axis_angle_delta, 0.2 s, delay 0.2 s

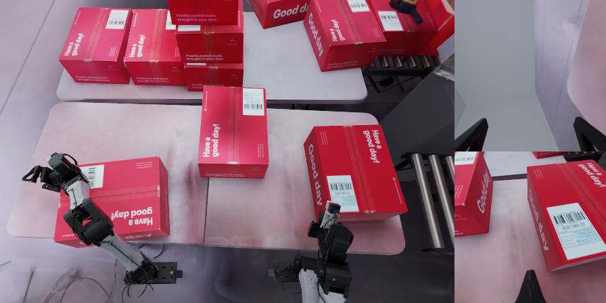R 182 -346 287, 82 -16 -55, -20 -98 -1, 0. L 343 776 191, -12 97 -21, -4 -21 -98, 94. Camera -17 0 1248, 42 -1 -91, -1 -100 1

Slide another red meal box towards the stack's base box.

right position: 0.0 0.0 0.0
left position: 1.8 -2.9 0.1; rotation: -0.26 0.31 -0.91 4.0; gripper: 9.5
